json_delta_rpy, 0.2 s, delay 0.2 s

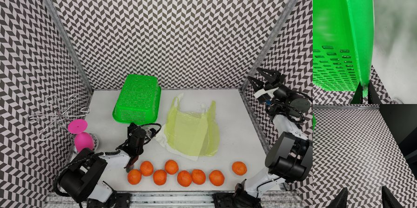R 400 -338 449, 61 75 26, -13 -23 97, 50. L 352 210 131, 93 24 -29, -32 9 -94, 10. Camera -120 67 903, 63 1 -78, 0 -100 -1

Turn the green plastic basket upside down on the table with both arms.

{"right": {"position": {"x": -0.4, "y": -0.1, "z": 0.4}, "rotation": {"roll": -0.1, "pitch": 0.0, "yaw": 0.2}}, "left": {"position": {"x": 0.3, "y": 0.9, "z": -2.8}, "rotation": {"roll": -0.1, "pitch": 0.4, "yaw": 0.1}, "grip": 0.00}}
